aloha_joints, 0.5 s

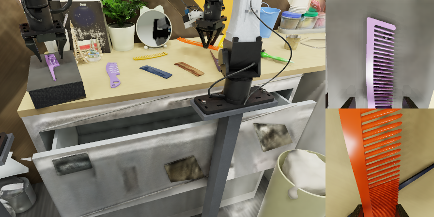R joints -15 98 66 -57 0 -46, 290 -386 60, 1 0 -100, 51 -86 1, 34. L joints -36 99 70 -54 -9 -48, 284 132 80, 19 5 -98, 22 -98 -1, 52. Camera -386 9 302, 79 -26 -56, -31 -95 -1
[-0.633, 1.721, 1.225, -0.949, -0.149, -0.841, 0.57, -0.254, 1.711, 1.148, -0.992, 0.001, -0.796, 0.37]

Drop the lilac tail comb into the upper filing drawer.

[-0.633, 1.747, 1.174, -0.877, -0.150, -0.833, 0.56, -0.117, 1.870, 1.170, -0.886, -0.005, -0.043, 0.00]
